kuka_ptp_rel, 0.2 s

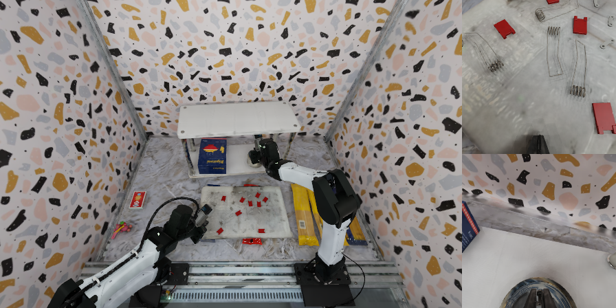R joints 26 112 74 11 12 1, 516 -83 156, 87 20 -46, 27 -96 9, 5. L joints -32 43 10 -13 11 12, 180 148 59, 48 -54 -69, -75 -66 0, 0. Camera -127 57 864, 65 -2 -76, -1 -100 1

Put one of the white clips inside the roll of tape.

R: PTP_REL {A1 0.12, A2 0.57, A3 2.27, A4 -4.25, A5 0.04, A6 1.02}
R: GRIP(1.5)
L: PTP_REL {A1 0.00, A2 0.04, A3 -0.04, A4 0.08, A5 0.00, A6 0.00}
